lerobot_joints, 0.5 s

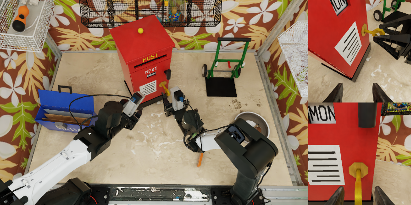R joints 39 110 37 74 13 0, 398 -36 148, 91 43 0, 43 -91 0, 44. L joints -35 70 41 -1 -5 12, 321 94 180, 75 -43 -50, -59 -77 -22, 45. Camera -5 10 855, 45 2 -89, 1 -100 -2
{"right_j1.pos": 38.5, "right_j2.pos": 109.8, "right_j3.pos": 36.9, "right_j4.pos": 74.1, "right_j5.pos": 13.5, "right_j6.pos": -0.2, "right_grip.pos": 48, "left_j1.pos": -35.0, "left_j2.pos": 69.9, "left_j3.pos": 41.0, "left_j4.pos": -0.8, "left_j5.pos": -4.9, "left_j6.pos": 12.3, "left_grip.pos": 49}

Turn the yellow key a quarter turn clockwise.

{"right_j1.pos": 38.5, "right_j2.pos": 109.8, "right_j3.pos": 37.0, "right_j4.pos": 73.5, "right_j5.pos": 13.5, "right_j6.pos": -0.2, "right_grip.pos": 29, "left_j1.pos": -35.0, "left_j2.pos": 69.9, "left_j3.pos": 41.0, "left_j4.pos": -0.8, "left_j5.pos": -4.9, "left_j6.pos": 12.3, "left_grip.pos": 49}
